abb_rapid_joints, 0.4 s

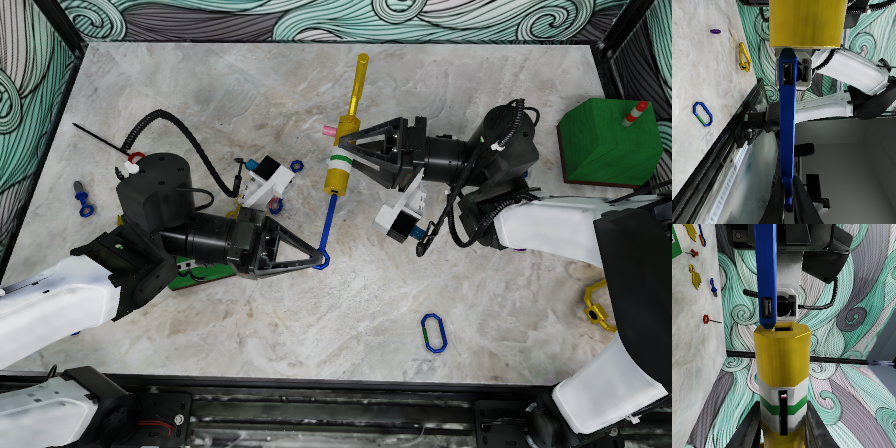R joints 21 102 44 67 -64 -91, 322 -21 231, 8 99 7, -15 -6 99, 28. L joints -30 74 31 24 67 -65, 182 24 208, -14 -98 -12, -14 -10 98, 6. Camera -2 -18 698, 42 3 -91, 2 -100 -2
T_ROB_R: MoveAbsJ [20.9,102.1,44.4,66.8,-64.1,-90.8], vmax, fine, tool0;
T_ROB_R: g_MoveTo 28.3;
T_ROB_L: MoveAbsJ [-29.8,74.2,30.6,24.4,66.6,-65.2], vmax, fine, tool0;
T_ROB_L: g_MoveTo 6.0;

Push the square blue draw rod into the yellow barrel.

T_ROB_R: MoveAbsJ [20.9,102.4,44.5,67.1,-64.5,-90.6], vmax, fine, tool0;
T_ROB_R: g_MoveTo 0.0;
T_ROB_L: MoveAbsJ [-29.0,76.1,31.9,27.5,67.2,-66.6], vmax, fine, tool0;
T_ROB_L: g_MoveTo 0.0;
